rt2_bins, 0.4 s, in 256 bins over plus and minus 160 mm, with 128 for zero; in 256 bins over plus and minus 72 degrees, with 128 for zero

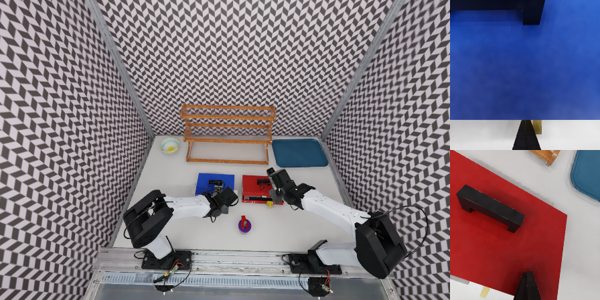R 290 -184 99, 55 -1 -83, 38 -89 26, 0. L 243 99 38, 50 -1 -87, -4 -100 -1, 0. Camera -139 46 908, 64 3 -77, 3 -100 -1

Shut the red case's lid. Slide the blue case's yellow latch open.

0 114 128 99 151 119 101 255 128 128 128 128 128 128 255
